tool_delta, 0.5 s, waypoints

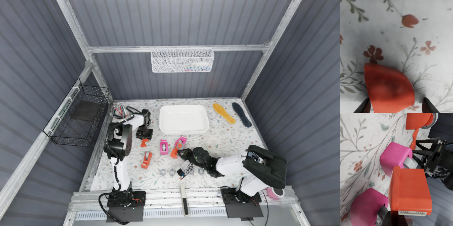R 47 808 350, -70 46 55, -50 -86 8, 9. L -180 870 479, 0 100 -1, 98 0 -18, 58. Camera 886, -1 77 63, 100 1 0

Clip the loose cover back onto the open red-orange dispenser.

R500500500500500500491 L502497503500501498501
